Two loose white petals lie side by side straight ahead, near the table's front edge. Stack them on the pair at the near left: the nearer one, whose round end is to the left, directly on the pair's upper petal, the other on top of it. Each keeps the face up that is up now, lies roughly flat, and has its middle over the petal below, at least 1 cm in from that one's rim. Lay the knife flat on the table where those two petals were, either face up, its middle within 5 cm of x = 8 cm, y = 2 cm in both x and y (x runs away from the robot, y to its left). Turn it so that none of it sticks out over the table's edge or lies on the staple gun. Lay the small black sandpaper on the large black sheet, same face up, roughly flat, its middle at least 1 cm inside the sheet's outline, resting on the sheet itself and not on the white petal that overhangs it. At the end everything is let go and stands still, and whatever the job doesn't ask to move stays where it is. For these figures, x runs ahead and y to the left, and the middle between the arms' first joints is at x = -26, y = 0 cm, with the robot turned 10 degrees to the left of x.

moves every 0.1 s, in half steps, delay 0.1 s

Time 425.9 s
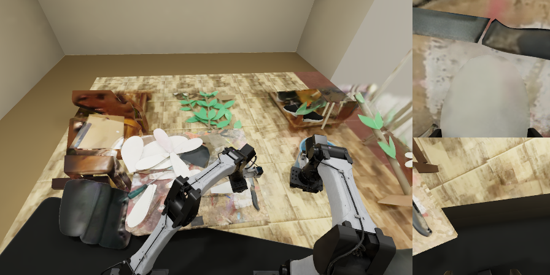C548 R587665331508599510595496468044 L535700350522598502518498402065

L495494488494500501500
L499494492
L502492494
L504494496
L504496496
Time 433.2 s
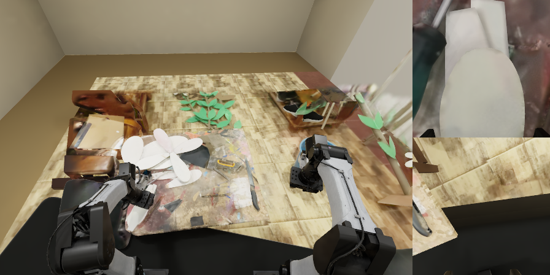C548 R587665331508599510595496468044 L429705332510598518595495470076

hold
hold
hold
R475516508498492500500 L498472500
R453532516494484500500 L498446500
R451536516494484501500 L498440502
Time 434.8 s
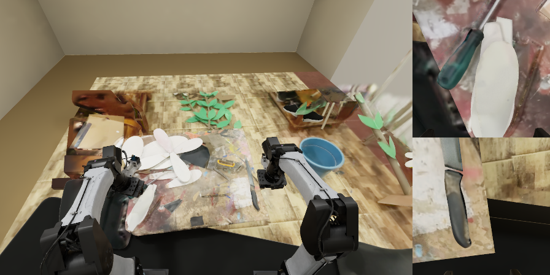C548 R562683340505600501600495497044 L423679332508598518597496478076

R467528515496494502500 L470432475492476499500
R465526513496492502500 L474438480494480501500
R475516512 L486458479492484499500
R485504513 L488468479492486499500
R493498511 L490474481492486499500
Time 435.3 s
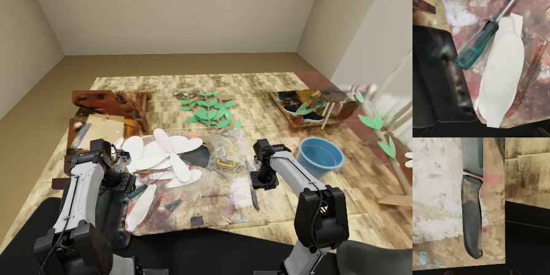C548 R557687341505600498600495502044 L418669330506598517599497487076

R495498510 L487472485494488500500
R495500508 L487472489494488500500
R495500508 L487474489494488500500
R496500506 L489476491494488500500
R496500504 L489478489494490500500
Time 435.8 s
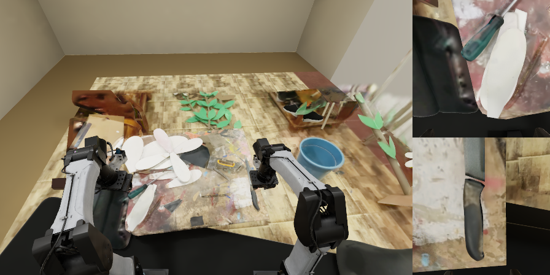C548 R557687342505600499600495502044 L416665329505599515600496492076

L491478489496490500500
L493484489496492500500
L497488492498492500500
L497490494498494500500
L496490496498494500500
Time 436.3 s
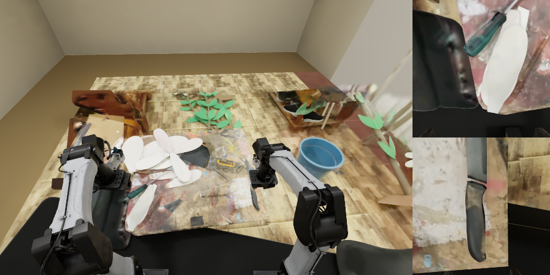C548 R556687342504600499600496501044 L416664329505599514600496494076

L496490496
L496490496
L496492496
L498496498
hold
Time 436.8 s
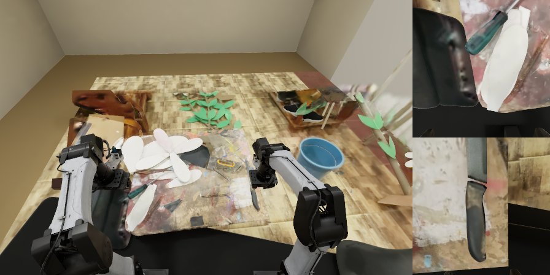C548 R556687342504600499600496501044 L415663328505599514600496496076

hold
hold
hold
R497526512
R492554523500500496500
R492552523
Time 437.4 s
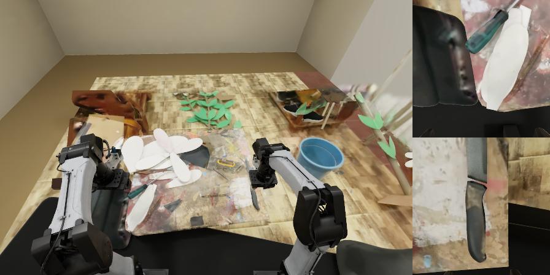C548 R556689343504600498600496502044 L415663328505599513600496497076

R494564524
R496572520
R501562512
R504560504
R504552500
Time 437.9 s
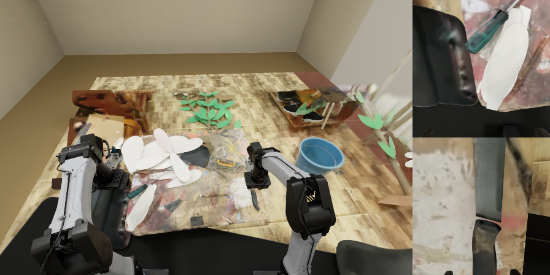C548 R554701348504600498600496502044 L415663328505599513600496497076

R504548498
R506548497
R504534496
R504522494
R507512493498500496492
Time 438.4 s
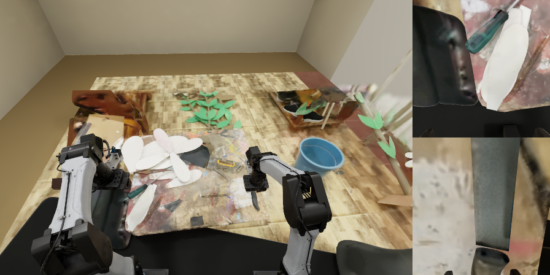C548 R553707348504600499600496502044 L415663328505599513600496497076

R507512491498500496492
R507512489496500496484
R507512489496500496484
R507510489496500498484
R505508490496500498484
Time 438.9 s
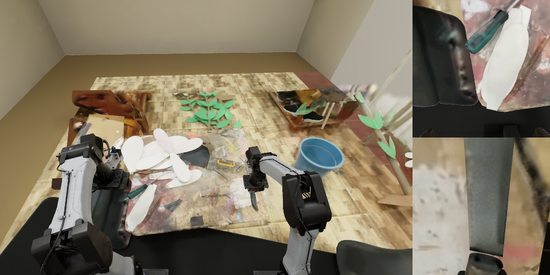C548 R554707348505600500600495502025 L415663328505599513600496497076

R505508488496500498492
R505508488496500498492
R505482490496500498492
R505454490
R505422490
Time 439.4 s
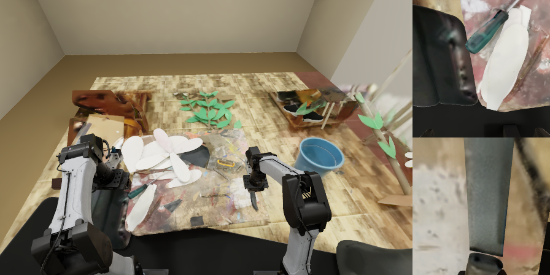C548 R554707348505600500600495502025 L415663328505599513600496497076

R505392492
R502402500
R502422504508500501490
R502448498506500500490
R502462500
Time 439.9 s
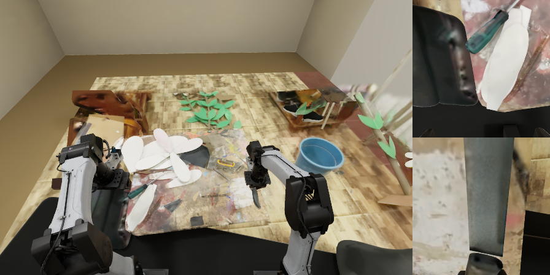C548 R554698347506600496600494502025 L415663328504599513600496497076

R502464504508500501490
R501464508508500501490
R501466510510500501490
R501472512508500501490
R499486508
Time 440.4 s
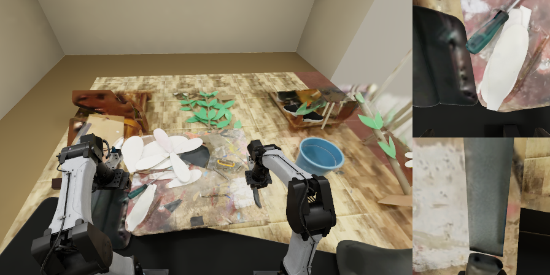C548 R554694347506600498600494502025 L415663328504599514600496497076

R500498504
hold
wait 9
R490502497500484500490
R482502497500468500490
R472504494500452500490
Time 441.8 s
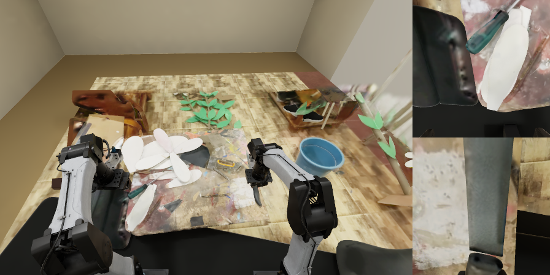C548 R553693347506600499600494506025 L415663328504599514600496497076

R469504491500444500490
R471504490498442500490
R473504490498440500490
R473504490498440500490
R471504490498440500490
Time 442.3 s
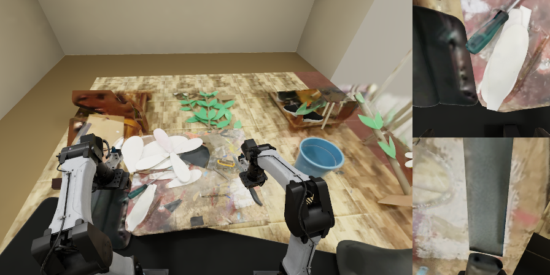C548 R547693346506600501592494538025 L415663328504599514600496497076

R469504489498440500490
R471504490498440500490
R471504490500438500490
R471504492500438502490
R469504491498438502490
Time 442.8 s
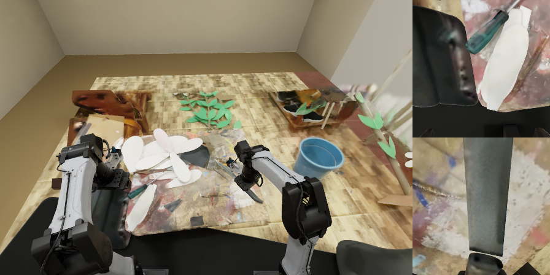C548 R541693345505600503574494567025 L415663328504599514600496497076

R469504489498440502490
R469504489498440502490
R469504491498440502490
R469506491498438502490
R468506493498438502490
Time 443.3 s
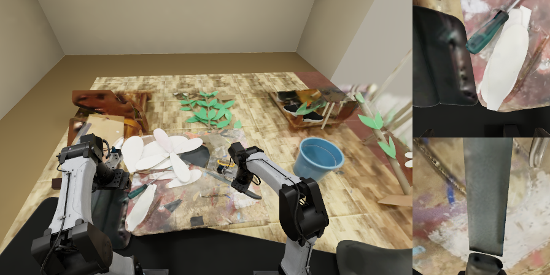C548 R536693344504600504546494589025 L415663328504599514600496497076

R470510494498438502490
R472512496498438502490
R472530496498448502490
R472546494496456502490
R479560492496472502490
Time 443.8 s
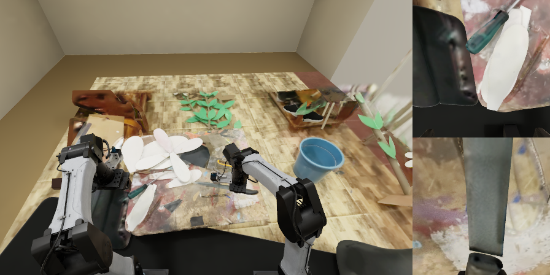C548 R530694344502600507515493599025 L415663328504599514600496497076

R489566491494482500490
R495558492494490500490
R494548496496494502490
R494542496496494502490
R497534492496494502490
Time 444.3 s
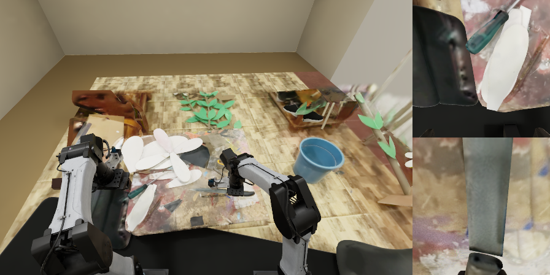C548 R529702344502600507510493599025 L415663328504599514600496497076

R497534490494496501490
R497534488494496501490
R497536488494496501490
R499540488492496499490
R499534486492496499490
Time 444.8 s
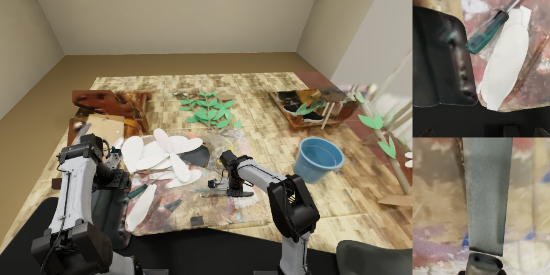C548 R529705344502600508509492599025 L415663328504599514600496497076

R499528486492496499490
R499520486494496501490
R499518486494496501524
R499518484492496501524
R499518484492496499516
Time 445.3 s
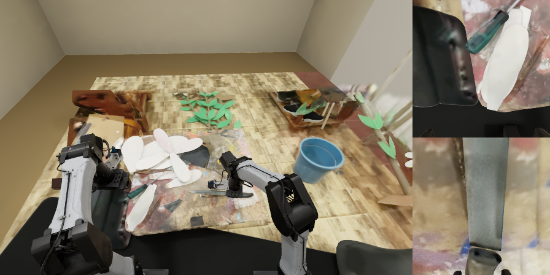C548 R529706344502600508509492599047 L415663328504599514600496497076

R499516484492498499500
R499514486492498501500
R497510490494498501500
R497506494
R498502496
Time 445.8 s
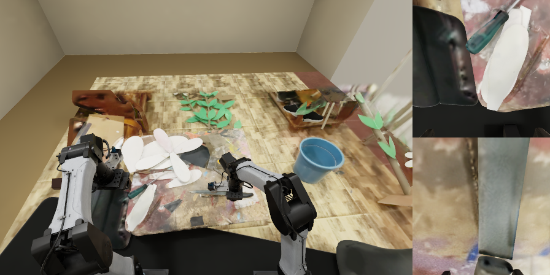C548 R529708343502600505508495600047 L415663328504599514600496497076

hold
hold
hold
R497466494
R491430489
R475410482502510502534
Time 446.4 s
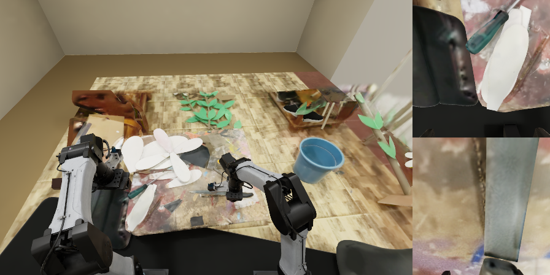C548 R529708341502600502507498600047 L415663328504599514600496497076

R461398481509522507535
R458412474513538509519
R458434472513550511500
R456458472513560513500
R456474468513564513500
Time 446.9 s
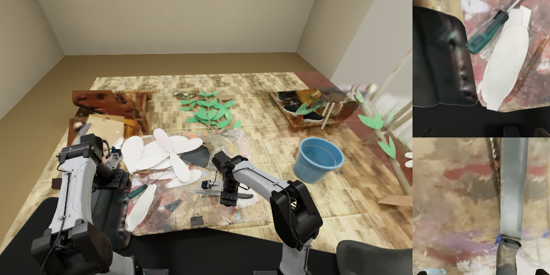C548 R521696335500600506522494597082 L415663328504599514600496497076

R452480470515566515500
R446476479519566518500
R445474485523568518500
R443474489525570518500
R445474489525570518500
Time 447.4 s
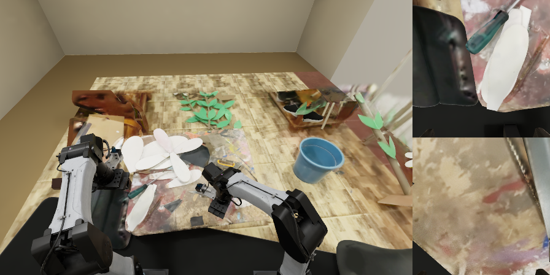C548 R512697324498600509552493585082 L415663328504599514600496497076

R447472492525570518500
R448472494525572518500
R448472494527572518500
R446472494527572518500
R448472494526572520500
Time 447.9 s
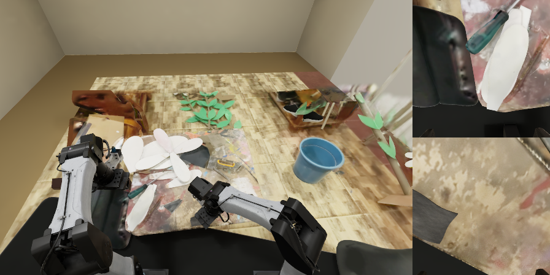C548 R502698316498599517578491562082 L415663328504599514600496497076

R463470509523556518500
R467472511523554516500
R471474514521550516500
R465474509521546514500
R469474513519536514500
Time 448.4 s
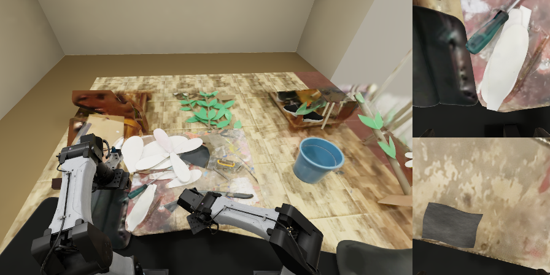C548 R496697311499597523592492539082 L415663328504599514600496497076

R472476520519534512500
R474476524519532512500
R470476522519530512500
R470476518519526512500
R470476520519526512500
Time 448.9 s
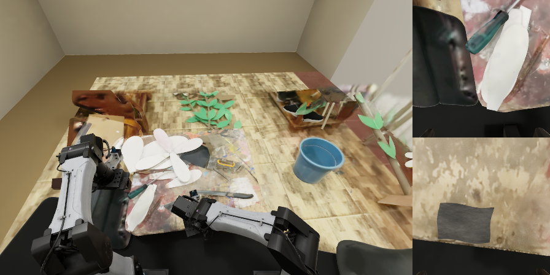C548 R494697309500597526596493526082 L415663328504599514600496497076

R470476520517526509500
R472476522517524509500
R478476524515518509500
R488476525515514507500
R490476527516512505500
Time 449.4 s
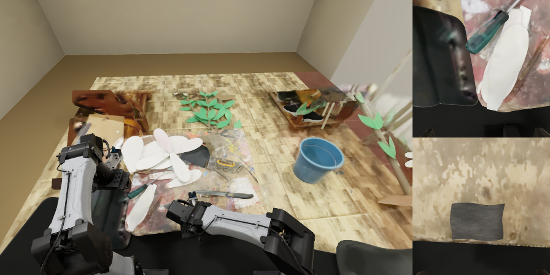C548 R491697307501596527598494518082 L415663328504599514600496497076

R490476527516510505500
R490476527514508505500
R490480523512506505500
R493486515508504505500
R495492510506502502500
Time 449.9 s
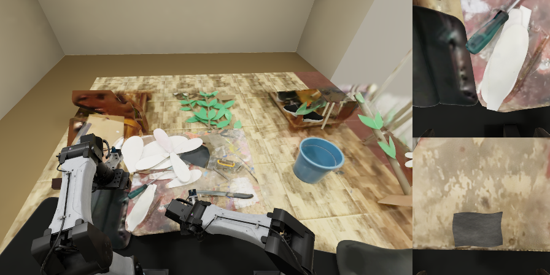C548 R490695310501595532599494514082 L415663328504599514600496497076

R496494506
R496496504
R496496502
hold
hold
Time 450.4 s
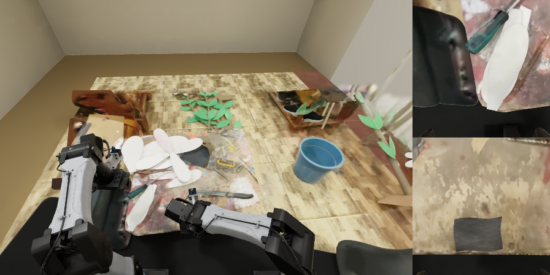C548 R490694311500594534599495514082 L415663328504599514600496497076

hold
R495524512
R492546521500498504500
R492550521
R501566512
R506568502494496496500
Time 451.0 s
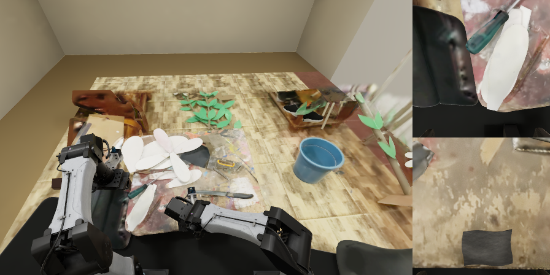C548 R487698314497593536599498513082 L415663328504599514600496497076

R508562497494494496500
R510560495494496496500
R513554493494496496500
R513550491493496493500
R517548491493496491500
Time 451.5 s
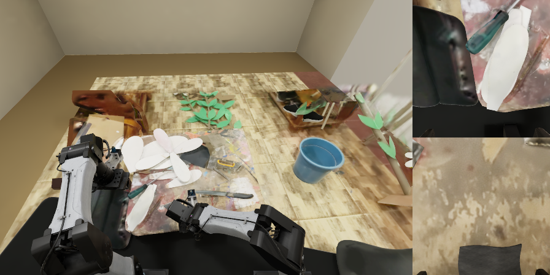C548 R487705314497593536599498514082 L415663328504599514600496497076

R519544490491496491500
R523544486491498491500
R525544486491498489500
R527544484491498489500
R523540486491498489500
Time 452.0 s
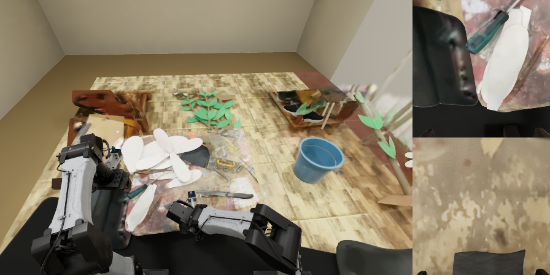C548 R487707314498593536599497514082 L415663328504599514600496497076

R523538486491498489500
R525538486491498489500
R525538486491498489500
R525538486491498489500
R525538486491498489500
R525538486491498489500
R525538486491498489500
R525538484489498493500
R527538484488498495500
R528538482488498495500
R528538482489498493500
